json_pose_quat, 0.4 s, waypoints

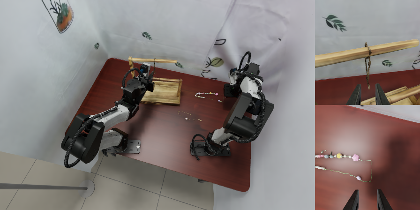R 288 -338 83, 34 2 -94, 1 -100 -2, 25. L 330 85 199, 93 -35 -9, -35 -94 -2, 20. Camera -198 25 862, 46 2 -89, 3 -100 -1
{"right": {"position": [0.288, -0.338, 0.083], "rotation": [0.009, -0.985, -0.003, -0.173], "gripper": 0.025}, "left": {"position": [0.330, 0.085, 0.199], "rotation": [0.112, 0.724, -0.141, 0.666], "gripper": 0.020}}

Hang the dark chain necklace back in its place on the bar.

{"right": {"position": [0.287, -0.339, 0.104], "rotation": [0.011, -0.982, -0.004, -0.186], "gripper": 0.026}, "left": {"position": [0.337, 0.080, 0.194], "rotation": [0.109, 0.714, -0.114, 0.682], "gripper": 0.021}}
